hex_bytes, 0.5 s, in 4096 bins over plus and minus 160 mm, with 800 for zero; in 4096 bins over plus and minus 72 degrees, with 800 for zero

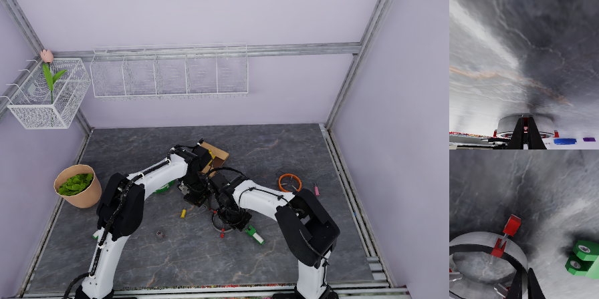R 28 867 358, 0 100 0, 79 0 -61, 7. L -67 861 428, 34 91 -24, 59 0 81, 7. Camera 888, 0 78 63, 100 1 0

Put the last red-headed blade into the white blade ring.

800800800800800800FFF7AE803837800800800FFF
